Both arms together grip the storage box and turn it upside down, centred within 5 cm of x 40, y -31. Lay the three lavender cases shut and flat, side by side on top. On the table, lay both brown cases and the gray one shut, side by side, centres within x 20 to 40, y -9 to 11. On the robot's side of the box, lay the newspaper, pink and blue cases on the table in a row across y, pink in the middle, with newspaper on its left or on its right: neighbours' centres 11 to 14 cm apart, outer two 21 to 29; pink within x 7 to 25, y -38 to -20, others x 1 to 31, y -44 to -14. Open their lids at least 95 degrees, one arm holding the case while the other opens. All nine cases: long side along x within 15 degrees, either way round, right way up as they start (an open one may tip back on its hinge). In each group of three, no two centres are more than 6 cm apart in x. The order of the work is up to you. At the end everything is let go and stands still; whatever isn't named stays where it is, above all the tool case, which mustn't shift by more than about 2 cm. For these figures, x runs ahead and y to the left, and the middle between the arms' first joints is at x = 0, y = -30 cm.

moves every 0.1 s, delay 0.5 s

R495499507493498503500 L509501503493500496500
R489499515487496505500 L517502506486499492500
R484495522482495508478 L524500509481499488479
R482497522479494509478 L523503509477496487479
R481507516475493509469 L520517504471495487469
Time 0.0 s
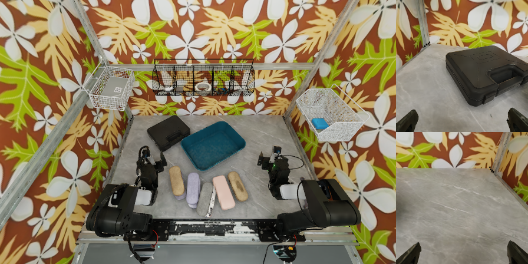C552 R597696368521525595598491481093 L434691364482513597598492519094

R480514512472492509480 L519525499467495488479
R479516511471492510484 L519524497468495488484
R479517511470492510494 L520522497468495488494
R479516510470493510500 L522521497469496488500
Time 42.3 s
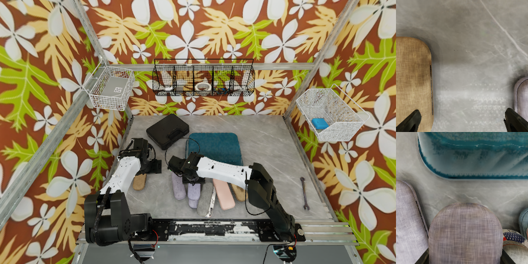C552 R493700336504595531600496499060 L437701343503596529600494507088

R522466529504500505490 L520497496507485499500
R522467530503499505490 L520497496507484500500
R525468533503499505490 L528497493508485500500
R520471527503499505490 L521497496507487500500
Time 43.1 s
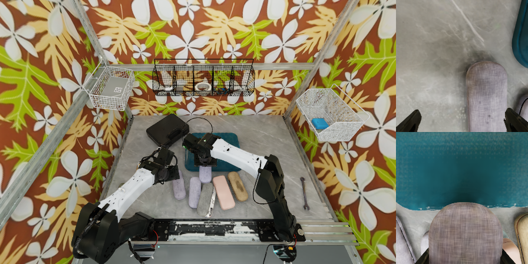C552 R507690351505595530600495498060 L458702336502593537598490519088

R522477531505499505490 L500499503503493502500
R523482531504498505490 L497499504503494502500
R525483536505498505490 L496498504503496502500
R517482531505499505490 L497498504503497503500
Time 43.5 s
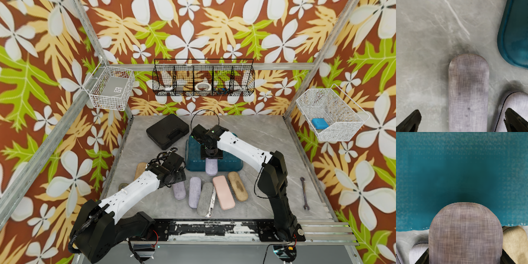C552 R515688360505596528600495498060 L465702334501592540596487526088

R517487534506499505490 L496498504503497503500
R517494535506499505490 L497498503503497503500
R521504537504499504490 L496498503502497503500
R516505531504499503490 L497498503502497503500
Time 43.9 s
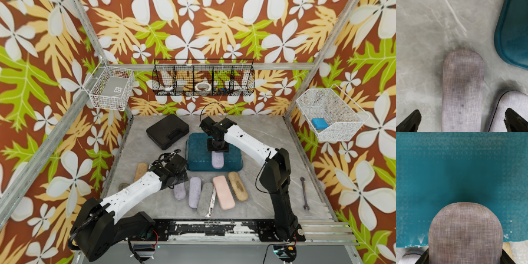C552 R522687367505596528600495498060 L467702333501591541595487529088

R515512529503499502490 L497498503502497503500
R510515526503499502490 L497498503502497503500
R508516524503499503490 L497498503502498503500
R507517522502499503490 L497498503502498503500
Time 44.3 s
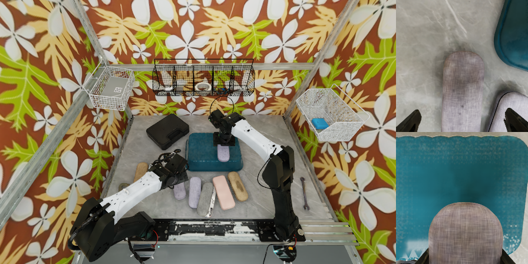C552 R531685376503595530600498498060 L467702333500591541595486529088

R506515519503500503490 L497498503502498503500
R504513516503500502490 L497498503502498503500
R501512513503500502490 L497498503502498503500
R500510513504501503490 L497498503502498503500
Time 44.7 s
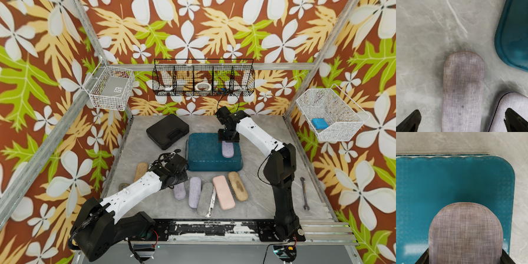C552 R537688383503595530600498498060 L466702333500591541594486530088

R500510512504501503490 L498498503502498502500
R501507511503501503490 L498498502
R501504512504501503490 L499498502
R501504512504501503490 L500498501
